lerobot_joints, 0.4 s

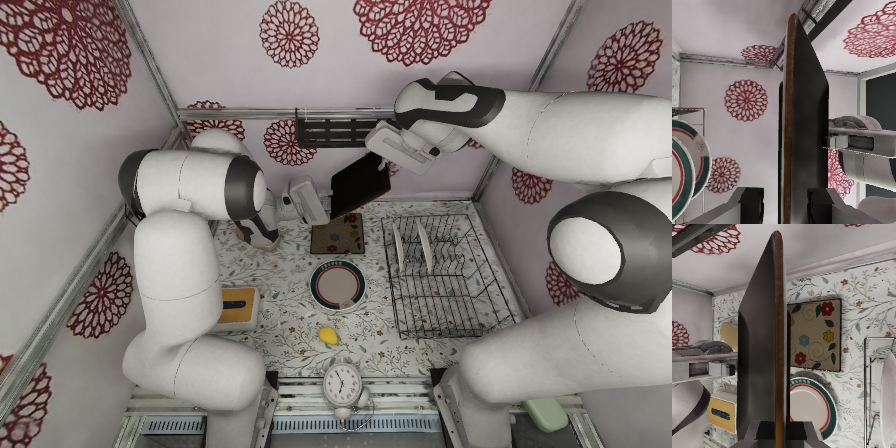R joints 12 -7 2 -124 35 120 43, 499 -100 386, 0 51 -86, -1 -86 -51, 4. L joints -14 26 11 -127 -103 73 106, 500 56 271, -1 -96 27, 1 27 96, 24. Camera -136 47 897, 64 0 -76, -2 -100 -1
{"right_j1.pos": 12.3, "right_j2.pos": -7.1, "right_j3.pos": 1.8, "right_j4.pos": -123.8, "right_j5.pos": 35.3, "right_j6.pos": 119.9, "right_j7.pos": 42.6, "right_grip.pos": 5, "left_j1.pos": -13.7, "left_j2.pos": 26.3, "left_j3.pos": 11.0, "left_j4.pos": -127.0, "left_j5.pos": -102.8, "left_j6.pos": 73.3, "left_j7.pos": 106.0, "left_grip.pos": 31}

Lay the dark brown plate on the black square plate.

{"right_j1.pos": 12.3, "right_j2.pos": -7.1, "right_j3.pos": 1.8, "right_j4.pos": -123.8, "right_j5.pos": 35.3, "right_j6.pos": 119.9, "right_j7.pos": 42.6, "right_grip.pos": 0, "left_j1.pos": -14.5, "left_j2.pos": 25.7, "left_j3.pos": 10.2, "left_j4.pos": -127.0, "left_j5.pos": -104.1, "left_j6.pos": 74.7, "left_j7.pos": 105.5, "left_grip.pos": 33}
